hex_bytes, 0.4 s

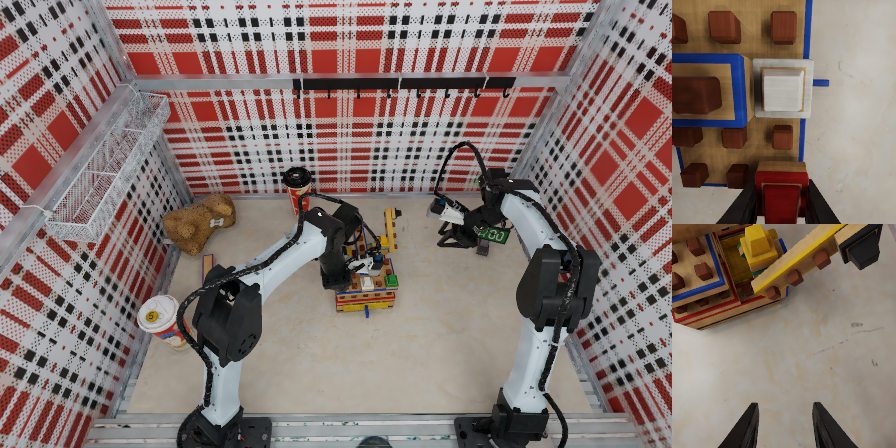R 284 739 564, -55 82 15, 26 0 97, 39. L 10 763 439, 19 98 2, 9 1 -100, 31. Camera 899, 0 77 64, 100 1 0

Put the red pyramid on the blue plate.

8008008008008008009797B980086C7D67C97F5CF2
